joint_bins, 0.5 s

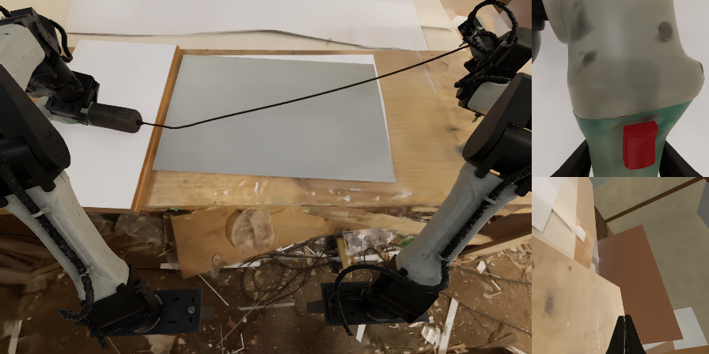R joints -33 133 94 34 4 -67, 556 -602 181, 80 -60 -8, -17 -35 92, 1. L joints 21 127 111 -59 -5 -57, 453 421 77, 20 16 -97, 97 -21 16, 56. Camera -11 6 608, 45 -4 -89, -4 -100 2

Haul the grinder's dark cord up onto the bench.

131 140 135 89 128 115 0 128 127 125 129 128 127 255
